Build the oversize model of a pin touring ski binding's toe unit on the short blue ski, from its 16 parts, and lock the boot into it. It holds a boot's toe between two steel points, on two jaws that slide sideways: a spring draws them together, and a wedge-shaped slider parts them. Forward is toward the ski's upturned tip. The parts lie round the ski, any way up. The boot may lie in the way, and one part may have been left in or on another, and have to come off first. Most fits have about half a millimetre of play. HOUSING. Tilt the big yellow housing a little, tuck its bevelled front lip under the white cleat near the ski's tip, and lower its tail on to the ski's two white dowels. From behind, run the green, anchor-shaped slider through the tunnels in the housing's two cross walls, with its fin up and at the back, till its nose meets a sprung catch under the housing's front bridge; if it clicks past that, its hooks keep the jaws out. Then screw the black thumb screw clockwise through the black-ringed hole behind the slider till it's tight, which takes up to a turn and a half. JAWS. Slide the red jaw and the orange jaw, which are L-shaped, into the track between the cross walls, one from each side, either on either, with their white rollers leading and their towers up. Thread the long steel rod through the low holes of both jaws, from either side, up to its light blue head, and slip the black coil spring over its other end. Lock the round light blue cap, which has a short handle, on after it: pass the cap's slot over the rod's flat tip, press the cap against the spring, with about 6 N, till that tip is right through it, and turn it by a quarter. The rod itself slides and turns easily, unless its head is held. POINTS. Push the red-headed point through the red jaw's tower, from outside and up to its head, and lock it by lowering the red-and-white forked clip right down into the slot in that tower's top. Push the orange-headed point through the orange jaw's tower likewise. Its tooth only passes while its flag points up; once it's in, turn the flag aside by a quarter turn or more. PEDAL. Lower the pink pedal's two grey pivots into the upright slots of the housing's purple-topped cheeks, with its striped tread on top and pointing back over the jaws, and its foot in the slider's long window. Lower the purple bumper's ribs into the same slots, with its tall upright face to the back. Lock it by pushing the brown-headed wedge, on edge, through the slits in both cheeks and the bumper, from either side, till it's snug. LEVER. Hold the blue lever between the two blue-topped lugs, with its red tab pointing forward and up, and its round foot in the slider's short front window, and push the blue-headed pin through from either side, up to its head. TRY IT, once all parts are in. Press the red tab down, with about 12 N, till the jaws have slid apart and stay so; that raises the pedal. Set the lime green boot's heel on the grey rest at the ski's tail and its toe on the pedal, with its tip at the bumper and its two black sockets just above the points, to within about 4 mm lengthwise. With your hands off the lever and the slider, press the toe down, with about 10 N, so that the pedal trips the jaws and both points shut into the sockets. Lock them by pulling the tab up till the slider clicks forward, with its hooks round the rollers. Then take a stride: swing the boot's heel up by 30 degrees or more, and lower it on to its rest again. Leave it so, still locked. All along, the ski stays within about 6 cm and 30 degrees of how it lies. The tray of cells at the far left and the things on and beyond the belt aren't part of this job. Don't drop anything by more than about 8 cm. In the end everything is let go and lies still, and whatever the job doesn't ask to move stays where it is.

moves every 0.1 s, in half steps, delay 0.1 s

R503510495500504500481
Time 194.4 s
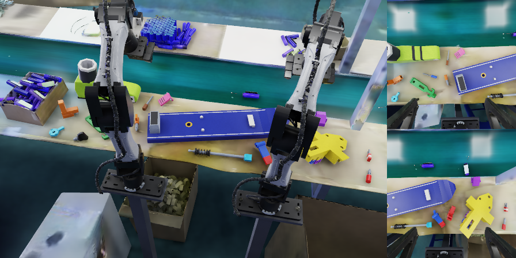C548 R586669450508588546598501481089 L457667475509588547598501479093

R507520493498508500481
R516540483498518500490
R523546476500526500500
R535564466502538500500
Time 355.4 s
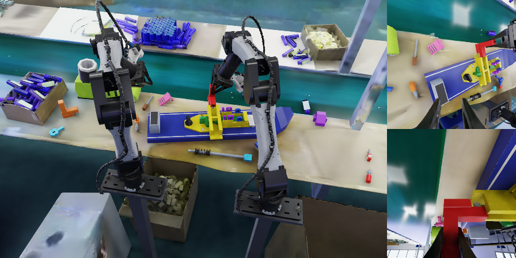C548 R520724497455589498507501400018 L463697478549581531587454481032

R502504486
R502506484
R501508482
R501510480494500499490
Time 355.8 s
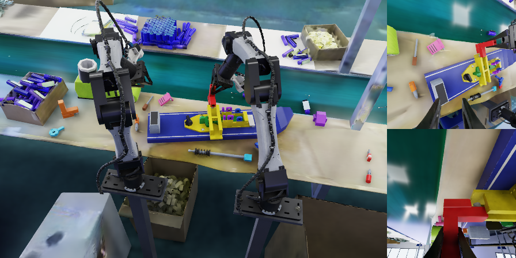C548 R520723496455589499507503400018 L463697478549581531587454481032

R501514480492500499490
R503514477491500497490
R503514477491502497490
R502514473490502498490
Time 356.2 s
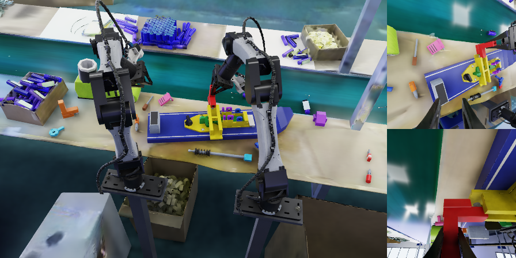C548 R520723496455589500507503400018 L463697478549581531587454481032

R504516471488502498490
R505518467485502496490
R506518461483502496490
R505520455479500497490
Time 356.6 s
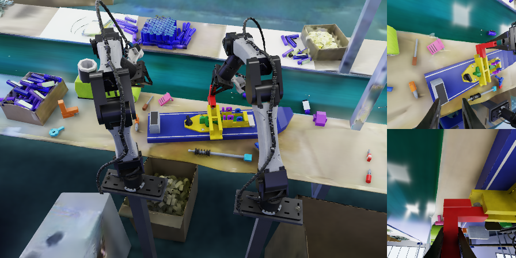C548 R520723495454589501507505400018 L463697478549581531587454481032

R507520452477502495490
R506520446475502496490
R507522440473502496490
R506522434471500494490
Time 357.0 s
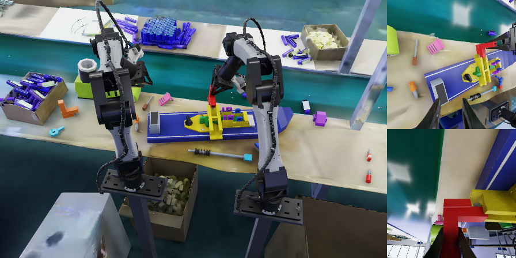C548 R520723495454589503507506400018 L463697478549581531587454481032

R508524430467500495490
R507524426467500495490
R508524420465500493490
R507526416465502493490
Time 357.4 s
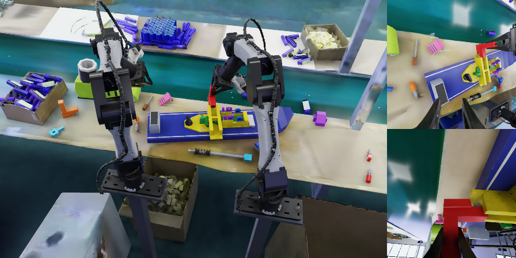C548 R520723495454589504507508401018 L463697478549581531587454481032

R509526410461502494490
R508526406461500494490
R509528401456500492490
R508528396454500493490
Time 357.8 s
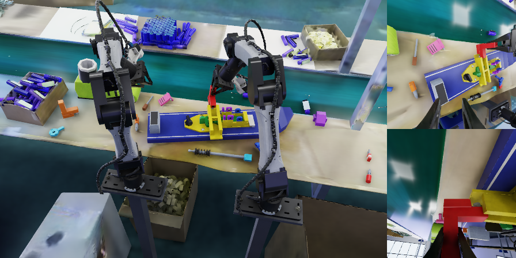C548 R520723495453588507506511401018 L463697478549581531587454481032

R510528391454500493490
R509530385452500491490
R510530381450500491490
R500500500500500500490
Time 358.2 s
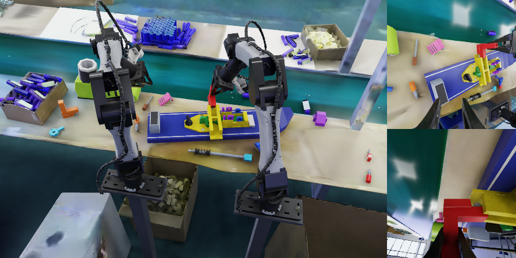C548 R520722495453588510506514401018 L463697478549581531587454481032

hold
hold
R499502496
R497502496
R498504498494500499490
